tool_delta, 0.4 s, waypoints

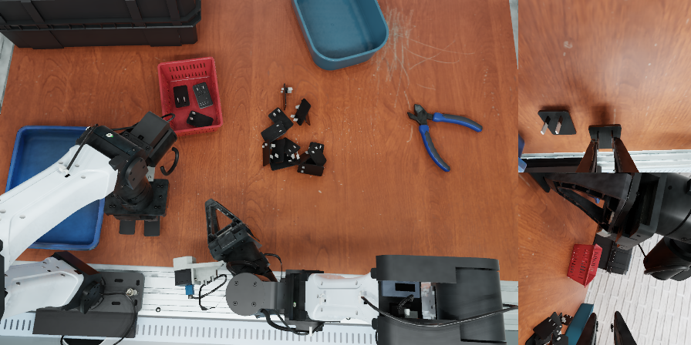R -64 739 137, -50 18 84, -25 -97 6, 16. L -191 814 141, 1 98 -18, 100 -1 -2, 14. Camera 855, 2 96 26, 100 -2 0

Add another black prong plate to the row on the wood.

R500500500500500500499 L506492507501501501493
